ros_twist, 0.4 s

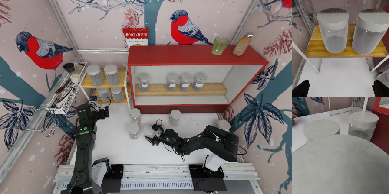R 220 39 99, 52 79 -33, 84 -55 1, 80. L 322 354 257, 90 0 -44, 0 -100 0, 92. Camera -123 66 883, 65 0 -76, -1 -100 0

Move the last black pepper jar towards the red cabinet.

right_twist: {linear: {x: 0.067, y: -0.034, z: -0.022}, angular: {x: -0.07, y: 0.01, z: -0.70}}
right_gripper: {position: 0.074}
left_twist: {linear: {x: 0.000, y: 0.000, z: 0.000}, angular: {x: 0.00, y: 0.00, z: 0.00}}
left_gripper: {position: 0.092}
